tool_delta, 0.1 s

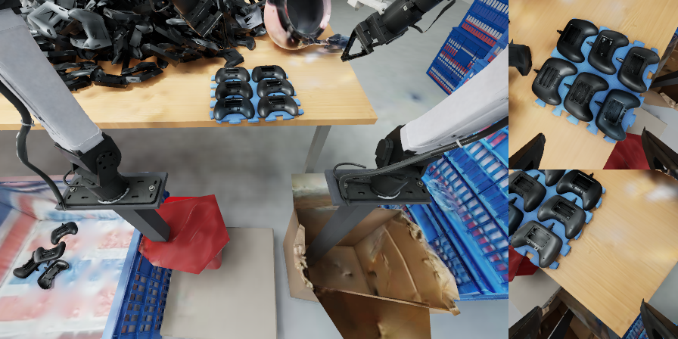R 260 240 549, -37 83 42, 76 1 66, 91. L -97 223 583, 47 83 30, 54 0 -84, 90. Camera 418, 1 81 59, 100 -1 0

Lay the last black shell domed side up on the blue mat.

done
